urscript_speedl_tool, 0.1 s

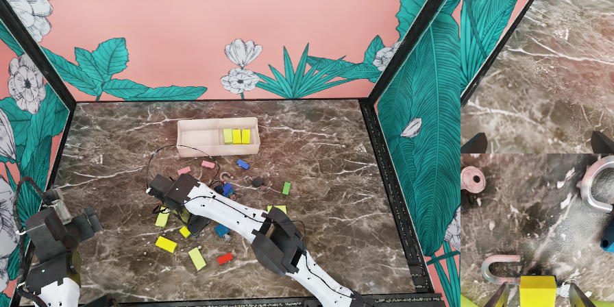R -105 891 264, 1 100 -1, 71 -1 -71, 53. L -416 782 244, -33 67 67, 90 0 43, 91. Camera 920, 0 87 49, 100 0 0

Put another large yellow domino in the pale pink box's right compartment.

speedl(in_tool([0.000, 0.000, 0.000, 0.00, 0.00, 0.00]), a=5) # right
rq_move(102) # right
speedl(in_tool([0.000, 0.000, 0.000, 0.00, 0.00, 0.00]), a=5) # left
rq_move(0) # left
